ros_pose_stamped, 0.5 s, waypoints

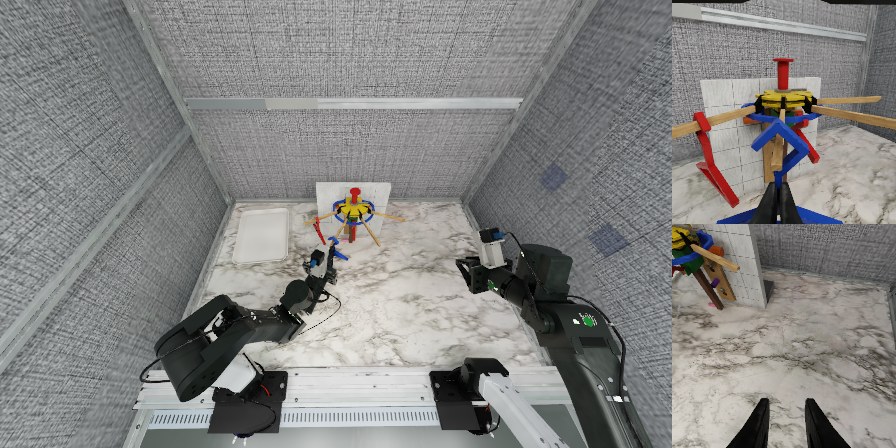R 247 -272 276, 79 20 -58, 24 -97 0, 27. L 323 78 216, 90 -41 14, -42 -91 0, 4. Camera -57 67 796, 64 0 -77, 0 -100 0
right_pose: {position: {x: 0.2467, y: -0.2721, z: 0.2757}, orientation: {x: -0.882, y: -0.107, z: -0.456, w: 0.056}}
right_gripper: {position: 0.0267}
left_pose: {position: {x: 0.3227, y: 0.0779, z: 0.2164}, orientation: {x: 0.642, y: -0.139, z: 0.736, w: 0.162}}
left_gripper: {position: 0.0042}

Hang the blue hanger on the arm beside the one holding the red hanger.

right_pose: {position: {x: 0.2466, y: -0.2721, z: 0.2755}, orientation: {x: -0.882, y: -0.106, z: -0.456, w: 0.055}}
right_gripper: {position: 0.0263}
left_pose: {position: {x: 0.3365, y: 0.0697, z: 0.2046}, orientation: {x: 0.646, y: -0.143, z: 0.733, w: 0.161}}
left_gripper: {position: 0.0000}
